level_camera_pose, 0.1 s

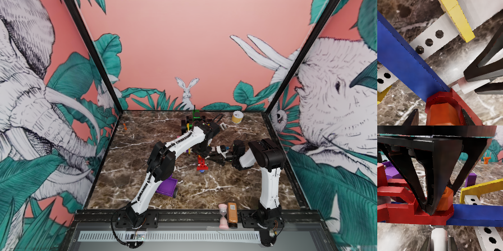R 132 821 430, -100 6 -3, -4 -3 100, 16. L 79 794 428, -1 100 1, 82 2 -57, 41. Camera 880, 1 77 63, 100 -2 0
R533705358400506497496497600016 L520698357499600501582502443041

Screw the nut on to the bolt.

R533706358400507497497498600000 L521698357500600501600500492041
